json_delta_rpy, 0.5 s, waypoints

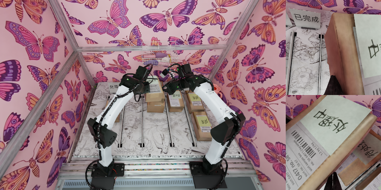R 414 -47 300, 34 67 -66, 79 -58 -20, 0. L 411 76 299, 57 -19 -80, -1 -97 22, 0. Camera -98 80 887, 62 0 -78, -1 -100 -1

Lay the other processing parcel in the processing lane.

{"right": {"position": {"x": -63.3, "y": 73.4, "z": 45.2}, "rotation": {"roll": 6.1, "pitch": -4.4, "yaw": 1.2}}, "left": {"position": {"x": -49.1, "y": 25.2, "z": 25.3}, "rotation": {"roll": -6.0, "pitch": -2.9, "yaw": -7.5}}}
